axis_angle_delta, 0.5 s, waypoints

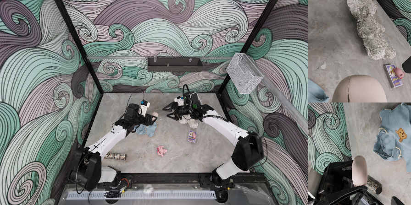R 343 -9 237, 25 83 -50, -13 -48 -87, 65. L 335 76 194, 50 -72 -49, -53 -70 48, 51. Camera -120 74 881, 64 -1 -76, -1 -100 0

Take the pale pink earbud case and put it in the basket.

right position: 1.3 6.0 -3.6; rotation: -0.32 0.95 -0.04 0.7
left position: 0.0 0.0 -0.1; rotation: 0.39 0.92 0.00 0.2; gripper: 4.6
